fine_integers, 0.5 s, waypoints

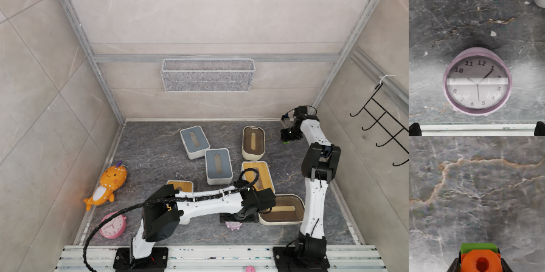R 564 -390 43, 34 5 -94, 17 -99 0, 32. L 127 -63 102, 13 0 -99, 0 -100 0, 94. Camera -121 62 881, 65 0 -76, 0 -100 0
56439,-39034,4252,-30586,-2554,-5386,3225,12737,-6265,10170,-31340,10,-2125,9368

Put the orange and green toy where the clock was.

56337,-39753,2157,-30659,-2326,-5042,2796,12911,-6246,10019,-31302,0,-2111,9400
